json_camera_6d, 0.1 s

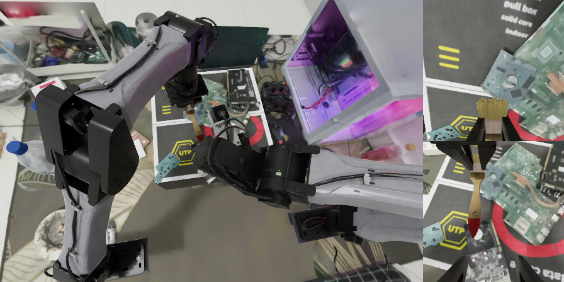R 17 9 486, -28 -30 91, 93 -33 18, 55. L -71 -106 564, -7 34 94, 92 -33 19, 18. Camera 565, 7 -34 -94
{"right": {"position": [0.017, 0.009, 0.486], "rotation": [-0.244, -0.896, -0.372, 0.927, -0.327, 0.181], "gripper": 0.055}, "left": {"position": [-0.071, -0.106, 0.564], "rotation": [-0.375, -0.879, 0.295, 0.924, -0.330, 0.193], "gripper": 0.018}}

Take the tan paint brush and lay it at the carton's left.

{"right": {"position": [0.062, 0.011, 0.472], "rotation": [-0.238, -0.897, -0.373, 0.934, -0.317, 0.166], "gripper": 0.056}, "left": {"position": [-0.100, -0.127, 0.575], "rotation": [-0.364, -0.880, 0.305, 0.928, -0.316, 0.198], "gripper": 0.011}}
